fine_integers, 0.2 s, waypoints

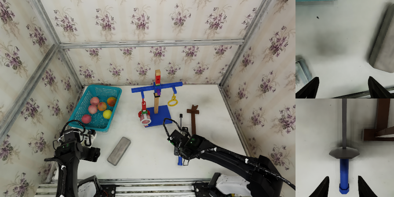R 187 -157 79, 31 -4 -95, -14 -99 0, 45. L 176 340 98, 30 -7 -95, -22 -98 1, 80. Camera -113 27 923, 63 0 -78, -2 -100 -1
18659,-15682,7949,30748,-2241,4964,4536,17558,33952,9793,30471,-3331,4798,7990

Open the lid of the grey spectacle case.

18631,-15659,7942,30766,-2234,4941,4612,17479,26949,9894,29032,-5379,7099,8038
